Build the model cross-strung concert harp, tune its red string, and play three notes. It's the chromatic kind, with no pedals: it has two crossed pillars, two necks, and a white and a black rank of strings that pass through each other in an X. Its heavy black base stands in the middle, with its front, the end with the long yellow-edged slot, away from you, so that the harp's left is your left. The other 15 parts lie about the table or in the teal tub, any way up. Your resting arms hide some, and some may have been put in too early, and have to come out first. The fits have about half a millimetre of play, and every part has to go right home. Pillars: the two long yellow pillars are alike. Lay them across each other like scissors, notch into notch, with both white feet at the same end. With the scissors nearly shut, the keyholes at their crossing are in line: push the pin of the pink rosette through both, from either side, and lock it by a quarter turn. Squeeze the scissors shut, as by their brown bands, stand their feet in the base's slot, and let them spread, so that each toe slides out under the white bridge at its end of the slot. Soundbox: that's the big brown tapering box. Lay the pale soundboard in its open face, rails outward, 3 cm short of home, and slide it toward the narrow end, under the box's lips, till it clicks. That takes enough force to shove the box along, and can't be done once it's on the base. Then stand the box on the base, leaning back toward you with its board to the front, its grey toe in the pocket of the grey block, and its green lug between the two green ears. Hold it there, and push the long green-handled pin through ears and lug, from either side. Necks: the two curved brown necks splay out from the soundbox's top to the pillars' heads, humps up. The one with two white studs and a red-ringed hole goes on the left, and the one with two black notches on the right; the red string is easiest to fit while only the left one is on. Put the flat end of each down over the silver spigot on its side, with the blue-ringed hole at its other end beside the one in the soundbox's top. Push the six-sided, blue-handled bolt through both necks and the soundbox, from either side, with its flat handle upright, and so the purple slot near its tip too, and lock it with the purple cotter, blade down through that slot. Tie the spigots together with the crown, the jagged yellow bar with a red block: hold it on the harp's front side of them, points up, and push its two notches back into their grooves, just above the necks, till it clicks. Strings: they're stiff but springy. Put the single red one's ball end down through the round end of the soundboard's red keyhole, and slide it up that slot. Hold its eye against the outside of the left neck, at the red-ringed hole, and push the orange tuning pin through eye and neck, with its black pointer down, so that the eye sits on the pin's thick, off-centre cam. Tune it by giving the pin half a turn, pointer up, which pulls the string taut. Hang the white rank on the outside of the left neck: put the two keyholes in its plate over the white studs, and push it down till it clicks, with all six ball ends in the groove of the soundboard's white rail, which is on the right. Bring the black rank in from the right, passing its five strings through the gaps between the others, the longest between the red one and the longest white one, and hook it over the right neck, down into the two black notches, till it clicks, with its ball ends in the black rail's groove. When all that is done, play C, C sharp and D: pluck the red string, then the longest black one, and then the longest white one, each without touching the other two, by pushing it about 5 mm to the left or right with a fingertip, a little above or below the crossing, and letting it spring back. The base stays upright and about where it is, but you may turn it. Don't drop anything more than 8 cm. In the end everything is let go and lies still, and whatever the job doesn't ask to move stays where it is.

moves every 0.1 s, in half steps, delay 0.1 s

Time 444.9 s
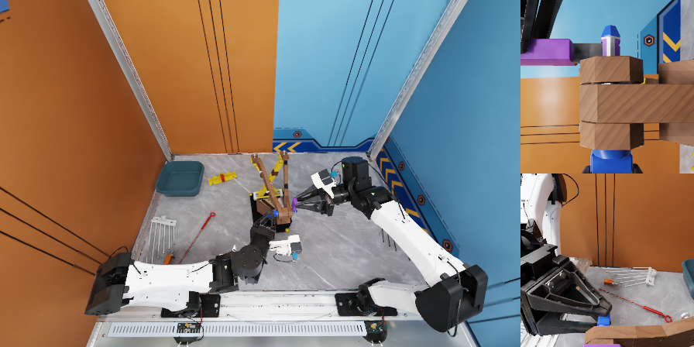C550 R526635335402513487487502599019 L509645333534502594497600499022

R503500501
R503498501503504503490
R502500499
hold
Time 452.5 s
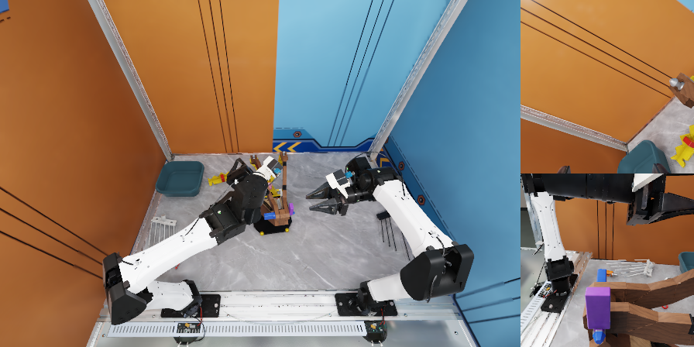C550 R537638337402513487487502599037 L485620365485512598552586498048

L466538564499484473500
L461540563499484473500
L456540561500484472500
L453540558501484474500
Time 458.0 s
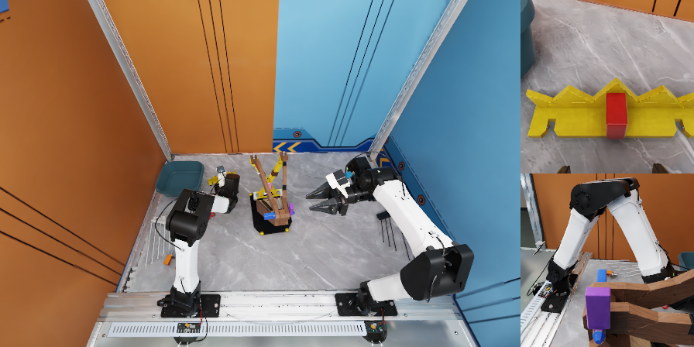C550 R537638337402513487487502599038 L452707412469548582594500535048

L497494539505504502500
L494494536
L495494534
L495492534
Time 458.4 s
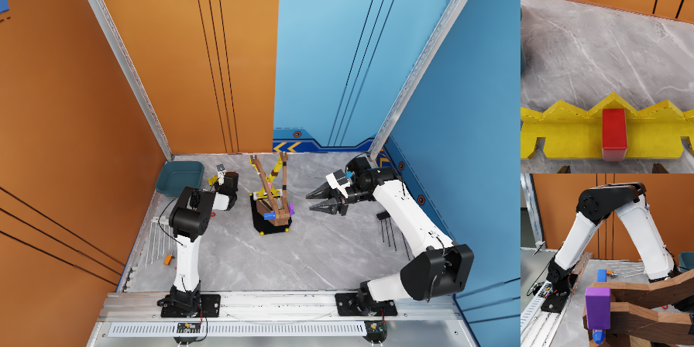C550 R537638337402513487487502599038 L451709417470548582594500535048

L496492531
L498490529
L498490529
L496490529
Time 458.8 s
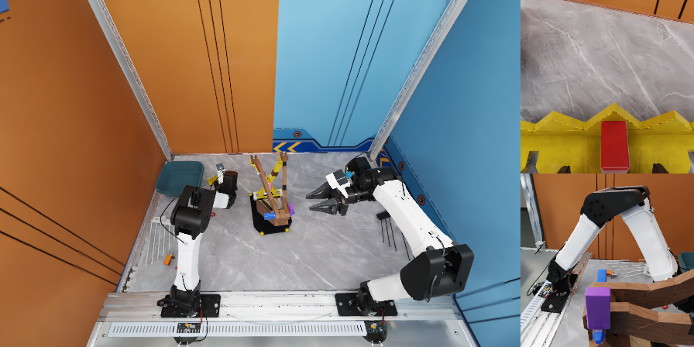C550 R537638337402513487487502599038 L450710419470548583594500534048

L496490529
L496488523
L498486518
L502484516
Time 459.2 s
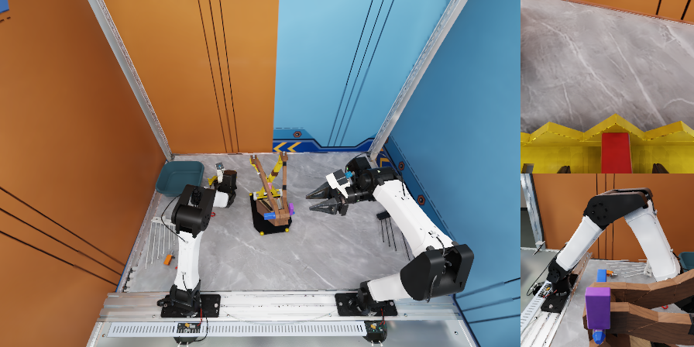C550 R537638337402513487487502599038 L449711421470548583594500534048

L502482516
L501484515
L501484515
L502486512
L501492508
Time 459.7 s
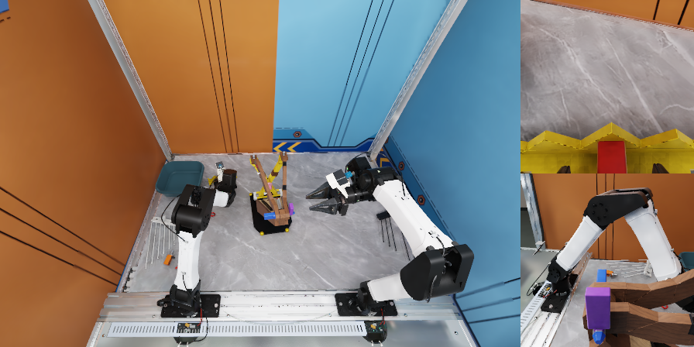C550 R537638337402513487487502599038 L449710422470546583594500534048

L499498503
L500502500
hold
hold
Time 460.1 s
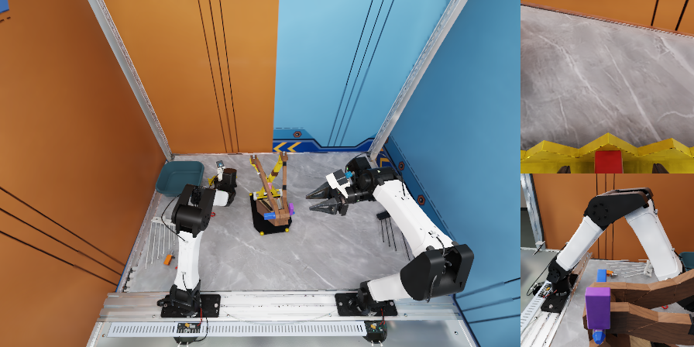C550 R537638337402513487487502599038 L449709423470546584594500533048

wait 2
L500500500500498500460
L500500500500498500460
L500500500500498500471
L500498500500498500485
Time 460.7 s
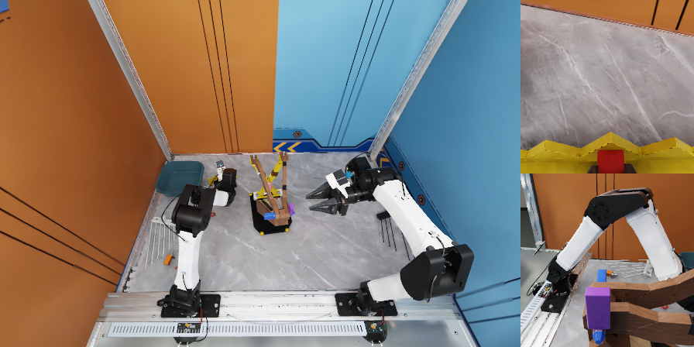C550 R537638337402513487487502599038 L449709423470546584594500534016

L499500498500498500485
L499500498500498500485
hold
hold
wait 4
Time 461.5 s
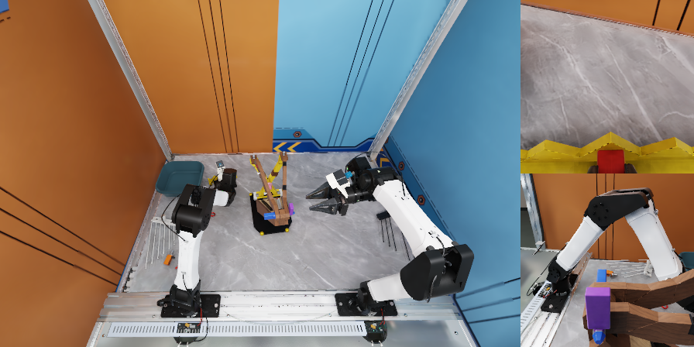C550 R537638337402513487487502599038 L449709423470546584594500534016

hold
hold
R502498516488504496500 L499482498497500499490
R502494535474508492500 L499466496494500500490
R503488561464514490500 L502442493496502501490
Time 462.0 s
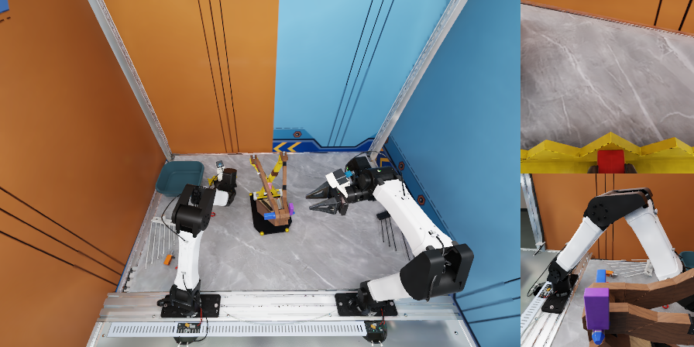C550 R537637338402513487487504599038 L449709423469546583594500535016

R505488577457516486500 L504420492
R508490586456518484500 L507398489503506501490
R508492593454520485500 L510380492506508500490
R511500583454520485500 L514368491509510501490
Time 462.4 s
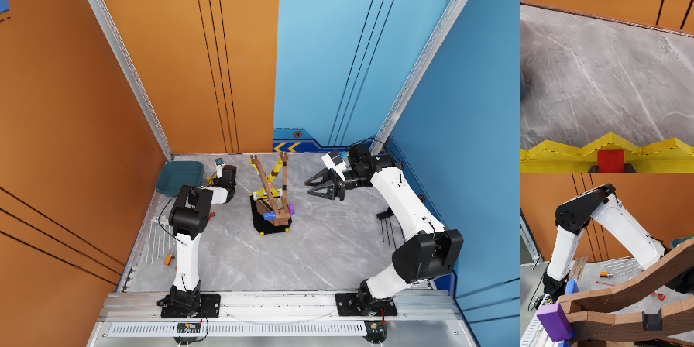C550 R537634350402516491495523597038 L448704422469549581594503535016

R512502574457520486500 L517366489509512501490
R510502562466518489500 L519384489507514502490
R511502560469518490500 L523386487507516502490
R511502560471518491500 L527388486506516500490
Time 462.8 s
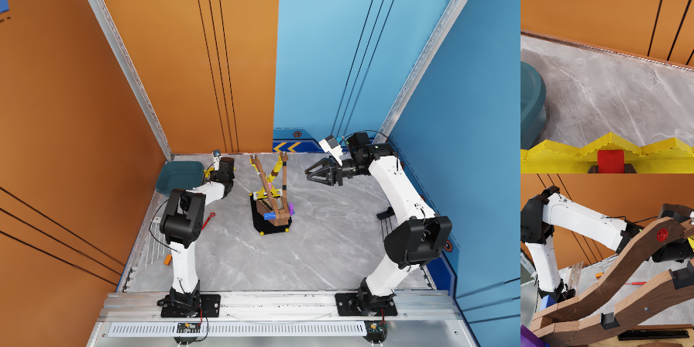C550 R538633361402519496505543590038 L448689421469547583594502533016

R511500566474518492500 L529382485506516500490
R514504567474518492500 L531372485508518499490
R514504567474518492500 L530366483511518500490
R516504567476518492500 L527370482509518501490
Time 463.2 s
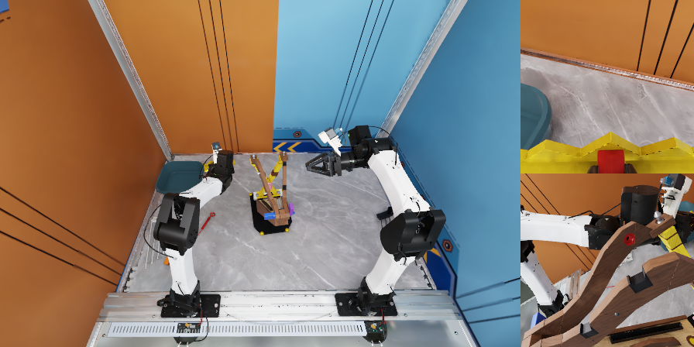C550 R539632368402521500511555583038 L450678420472546584595502530016

R515506565476518492500 L529374481509518501490
R517506564476518494500 L529376481509516501490
R516508562476518494500 L529378479508516499490
R517508558479518495500 L536378476508514499490
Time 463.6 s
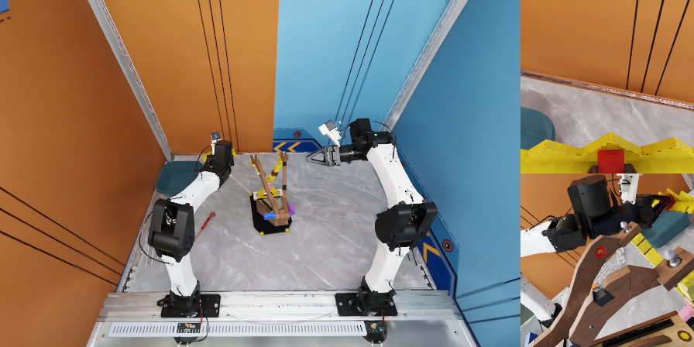C550 R541632378403523505519567572038 L453661419476543587597502526016

R515508554483516495500 L542378474508514499490
R516506550485516495500 L547382472508512499490
R515504546492514495500 L556392467510510498490
R512504540496512495500 L562400465510506498490
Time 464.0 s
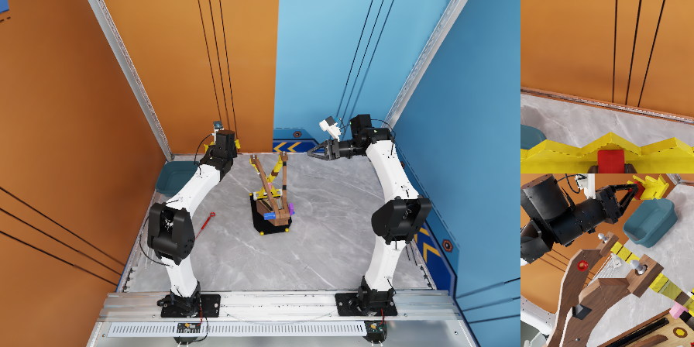C550 R543633385403525508525575562038 L459648418480541589598501521016

R513506536499510496500 L563408462510504498490
R510506528503506497500 L567416461509502497490
R508504523505506496500 L569430462508502497490
R506504517507504495500 L567446463
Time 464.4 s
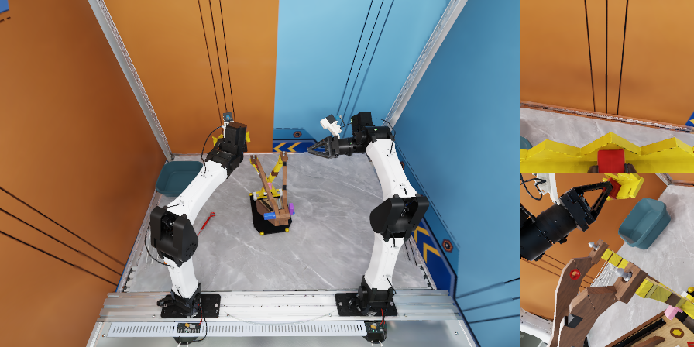C550 R544633388404525510527577557038 L471635414484537592598500518016

R505502513507504495500 L569462462
R505502513509502497500 L571476461500500500490
R505502513509502497500 L568482460
R504502511508502497500 L567482456501500502490
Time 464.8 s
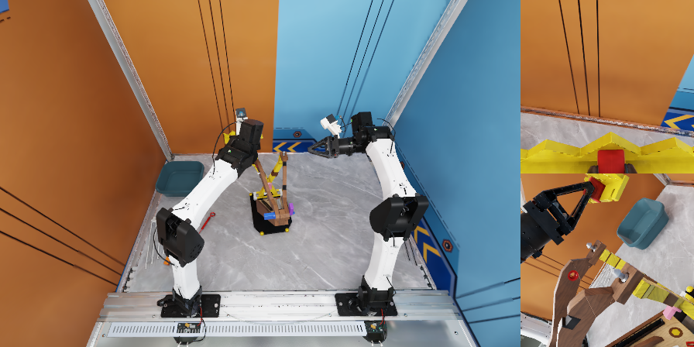C550 R544633389404526511527578557038 L484628409486535593599498516016

R503502509508502497500 L566476455
R502502506 L562478454501500502490
L558480453501502502490
L548488457
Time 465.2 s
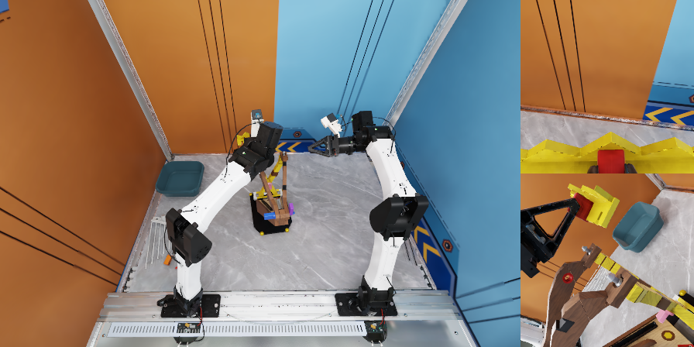C550 R545633390404527513529575559038 L495625403487534593599499514016

L538494463499500503490
L531504474494502500490
L525514482491502499490
L515514488492502501490
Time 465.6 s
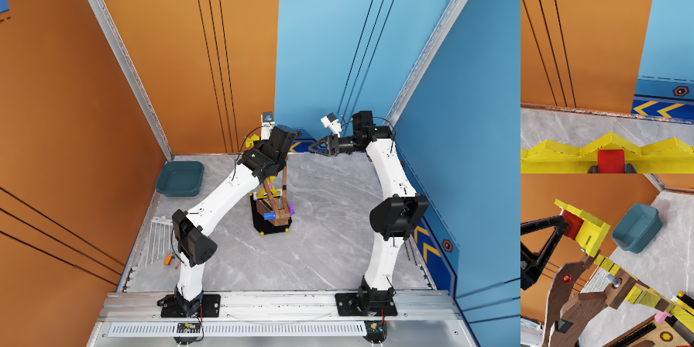C550 R545633390405527513529575560038 L504624398490534593599499512016

L510520492490502502490
L505520496489502500490
L506518498489502498490
L506516498491504499490
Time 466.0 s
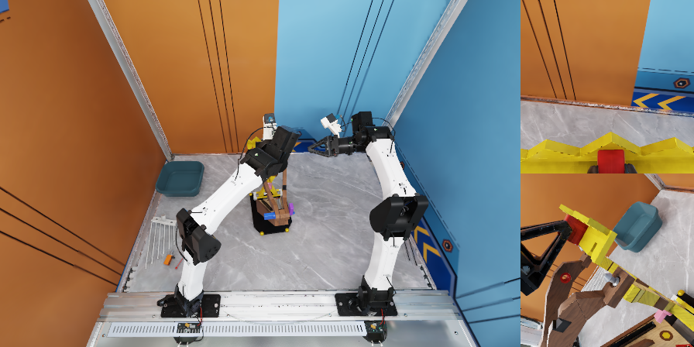C550 R545634390405527513529575559038 L505626397489538592599500512016

L504518501491504499490
L503518503491504499490
L505520507490504497490
L504516505492504496490
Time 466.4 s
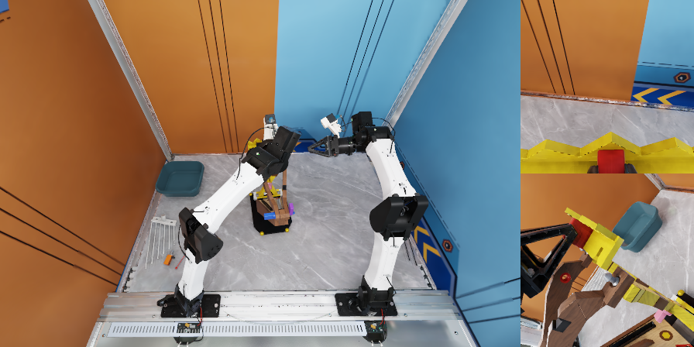C550 R545634390405527513529575559038 L506628398489540591599500512016

L501512502493504498490
L500506500
hold
hold
